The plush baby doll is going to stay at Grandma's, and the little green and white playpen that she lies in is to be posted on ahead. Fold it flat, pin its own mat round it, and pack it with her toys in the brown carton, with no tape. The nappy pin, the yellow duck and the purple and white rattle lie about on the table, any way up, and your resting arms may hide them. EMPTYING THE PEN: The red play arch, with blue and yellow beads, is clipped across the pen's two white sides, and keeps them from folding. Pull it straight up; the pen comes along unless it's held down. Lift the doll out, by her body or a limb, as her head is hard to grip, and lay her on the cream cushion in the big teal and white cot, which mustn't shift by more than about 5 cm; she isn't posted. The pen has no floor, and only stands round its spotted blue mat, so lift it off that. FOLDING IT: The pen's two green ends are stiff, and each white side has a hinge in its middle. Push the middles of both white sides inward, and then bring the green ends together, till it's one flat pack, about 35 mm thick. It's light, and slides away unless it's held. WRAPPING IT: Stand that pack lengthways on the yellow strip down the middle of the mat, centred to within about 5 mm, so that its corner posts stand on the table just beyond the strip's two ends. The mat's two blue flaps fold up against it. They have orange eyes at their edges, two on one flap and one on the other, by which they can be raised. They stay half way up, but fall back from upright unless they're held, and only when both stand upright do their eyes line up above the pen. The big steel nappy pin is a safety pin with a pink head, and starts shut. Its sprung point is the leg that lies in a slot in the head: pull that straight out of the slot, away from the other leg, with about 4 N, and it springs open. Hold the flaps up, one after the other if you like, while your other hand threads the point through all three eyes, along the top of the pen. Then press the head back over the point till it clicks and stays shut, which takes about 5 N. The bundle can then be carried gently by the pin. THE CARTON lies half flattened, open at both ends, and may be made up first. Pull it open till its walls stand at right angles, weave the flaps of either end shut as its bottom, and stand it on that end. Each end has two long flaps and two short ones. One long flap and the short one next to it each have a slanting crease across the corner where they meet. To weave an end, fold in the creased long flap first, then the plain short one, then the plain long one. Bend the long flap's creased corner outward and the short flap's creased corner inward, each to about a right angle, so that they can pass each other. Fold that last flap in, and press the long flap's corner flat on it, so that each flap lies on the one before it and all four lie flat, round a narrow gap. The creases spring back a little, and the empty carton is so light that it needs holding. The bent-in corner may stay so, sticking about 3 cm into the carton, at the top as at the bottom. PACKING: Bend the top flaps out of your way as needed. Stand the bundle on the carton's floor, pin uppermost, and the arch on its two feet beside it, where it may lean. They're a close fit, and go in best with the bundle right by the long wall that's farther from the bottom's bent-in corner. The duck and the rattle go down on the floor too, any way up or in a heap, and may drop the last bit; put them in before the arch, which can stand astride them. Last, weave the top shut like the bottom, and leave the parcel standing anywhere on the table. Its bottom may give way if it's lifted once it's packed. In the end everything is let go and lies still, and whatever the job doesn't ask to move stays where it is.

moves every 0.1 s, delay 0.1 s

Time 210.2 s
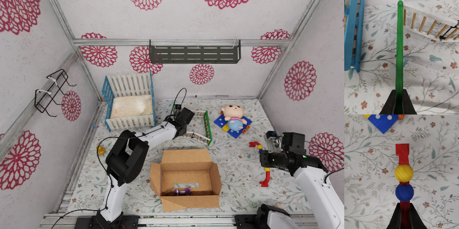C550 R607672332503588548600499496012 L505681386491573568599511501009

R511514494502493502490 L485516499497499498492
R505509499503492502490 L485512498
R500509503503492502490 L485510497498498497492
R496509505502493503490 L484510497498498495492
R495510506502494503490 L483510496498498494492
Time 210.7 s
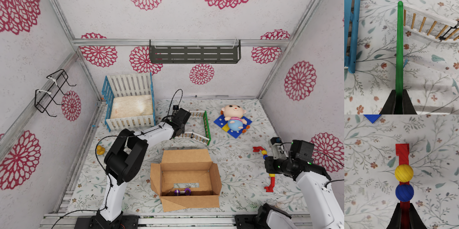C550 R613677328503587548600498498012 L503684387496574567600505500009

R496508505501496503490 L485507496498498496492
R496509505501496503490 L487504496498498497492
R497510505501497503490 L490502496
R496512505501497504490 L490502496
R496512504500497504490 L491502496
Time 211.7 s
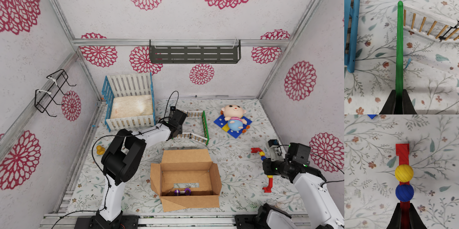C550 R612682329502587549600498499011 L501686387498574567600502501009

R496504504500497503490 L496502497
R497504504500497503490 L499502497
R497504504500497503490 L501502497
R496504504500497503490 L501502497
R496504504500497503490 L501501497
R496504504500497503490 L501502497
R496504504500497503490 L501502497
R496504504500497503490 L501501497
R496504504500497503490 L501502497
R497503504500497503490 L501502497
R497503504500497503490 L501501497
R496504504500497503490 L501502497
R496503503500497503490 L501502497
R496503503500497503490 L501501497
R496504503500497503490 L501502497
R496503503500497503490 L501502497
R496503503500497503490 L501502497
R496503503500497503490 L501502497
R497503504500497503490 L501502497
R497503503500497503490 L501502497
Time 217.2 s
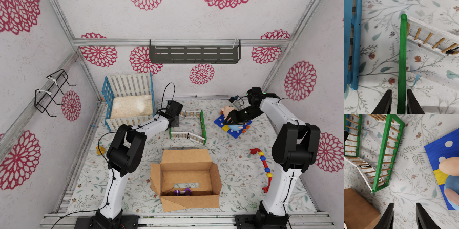C550 R574673382444582514581550532033 L497686397497578563600502503022

R471517503488497510500 L505496507504501499500
R475514500489497509500 L503498504
R478512497490498508500 L502499502
R479512498490498507500
R479513497490498506500
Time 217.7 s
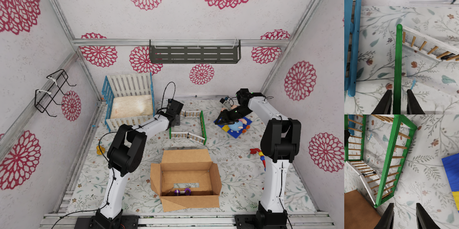C550 R565679387438578506575558532033 L499685399498575566600501502022

R481512496491498506500
R485510495491499505500
R487509495492499505500
R487508496492499505500
R487509495492499505500
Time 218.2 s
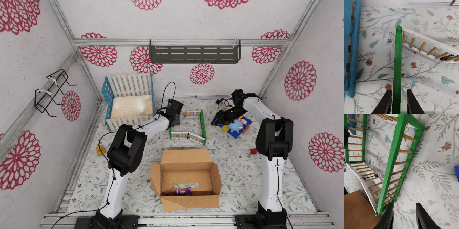C550 R560683388435576502573561532033 L499684399499575566600500502022

R486509495492499505500 L500502499
R489507494492499504500 L500502499
R491505494493500503500 L500502499
R493504493493500503500 L500502498
R494504492493500503500 L500501498
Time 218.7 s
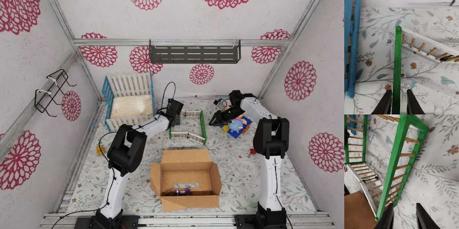C550 R558684388434575500571562532033 L499685400499575566600500502022

R494504492493500503500
R494504493493500503500 L500501499
R494503493493500503500 L500501498
R494503493493500503500
R494504493494500503500
R494505492493500503500
R494505492493500503500
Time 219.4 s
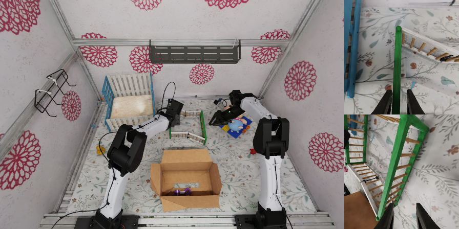C550 R558684388434575500572562531033 L499685400499575566600500502022

R494505492493500503500
R494505492493500503500 L499501499
R494505492493500503500 L499501499
R495505493494499503500 L498501499
R496503495496499502500
R498500498 L499501499
R499497500
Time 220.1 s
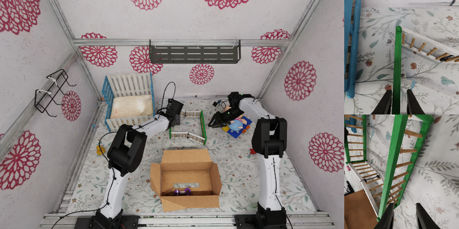C550 R557686387433574496570566528033 L499685400499575566600500502022

R499497500
L498501499
L498501499
L499501499
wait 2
L498501499
L499501499
hold
R497502501501500500467 L499501499499499500478
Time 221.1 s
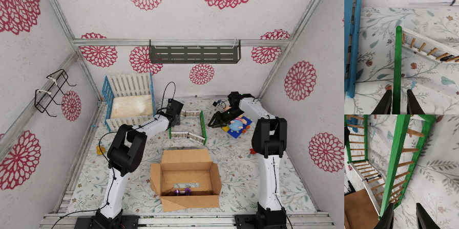C550 R557685386432573495570566527033 L499685400498575566600500502022

R494504502501500500467 L499501500499499500478
R491506502501501500486 L499501499499500500492
R489508502 L500501499499500500492
R490510501 L500501499499500500492
R491509502
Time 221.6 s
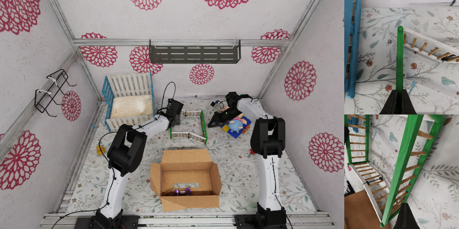C550 R554686387432573495569566529000 L499685400498575566600501502009

R491507502
R491506501
R490506500
R490505500
R487504500
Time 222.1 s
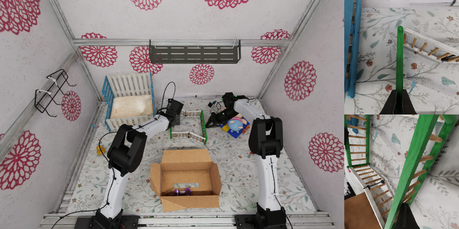C550 R550687387432573495569566528000 L499685400498575566600501502009

R482503500
R480504500 L500501494
R481504501 L500501489
R483504501 L499501485
R484504502 L498502480
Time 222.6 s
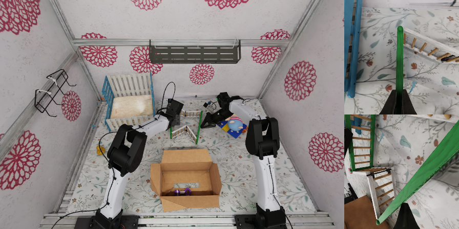C550 R544687386432573495569566529000 L499685400498575567600500502009

R484504503 L499502476
R484504503 L500502475
R479504504500502501500 L502502474
R475504505501502502500 L502502474
R472503507501502504500 L503502478497502501492
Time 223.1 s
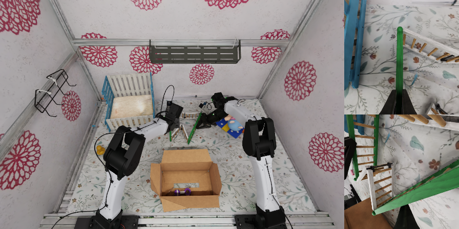C550 R536688385432573493569567527000 L497685395497573568600500505009

R473501508502502504500 L503501482497502501492
R476499508502503505500 L503501485497502501492
R483498509503503504500 L503501486497503501492
R485497510503502505500 L503501486497503501492
R485497509504501505500 L504502486497504501492
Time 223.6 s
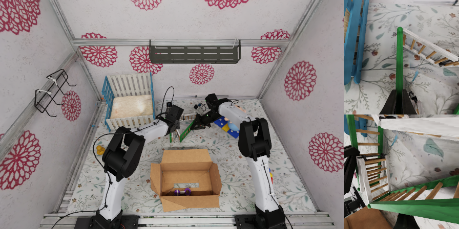C550 R529689384431572493568569525000 L497685393496573568600500506009

R484497508503501505500 L504501486497504501492
R484497507503501504500 L504501486497504501492
R484497506503501504500 L504501487497504501492
R484497506503501505500 L504501487497504501492
R487497507503501504500 L504501487497504501492
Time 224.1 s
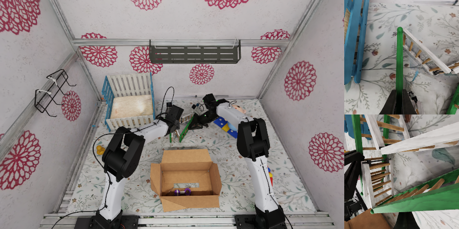C550 R525689385429570494567570525000 L497685393496573568600500506009

R490498506502501504500 L504501487497504501492
R494499505502501503500 L504502487497504501492
R495499506502501503500 L504501488497504501492
R495498506503501502500 L504501490497503501492
R495498506503500502500 L502501492497503501492
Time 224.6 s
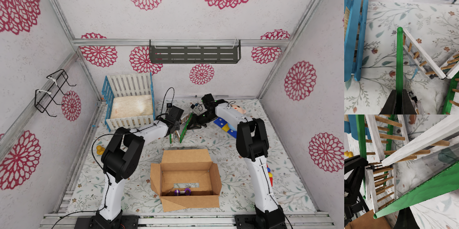C550 R524689385428569494566571525000 L497685392496573568600500505009

R495498506503500502500 L501501493497502501492
R495498506503500502500 L501501493497502501492
R495498506503500502500 L501501493497502501492
R495498506503500502500 L501501493497502501492
R496497506503500502500 L501501493497502501492
R496497506503500502500 L501501493497502501492
R497498506503501502500 L501501494498502501492
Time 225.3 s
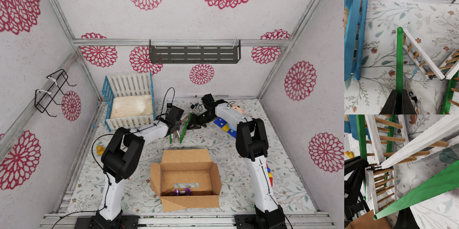C550 R523689385428569493565571525000 L498685392496573568600500505009

R498498506503501501500 L501501495
R498499506503501501500 L501502496
R499499505503501500500 L501502498
R499500505503501500500 L501503498
R499500505503501500500 L501503498
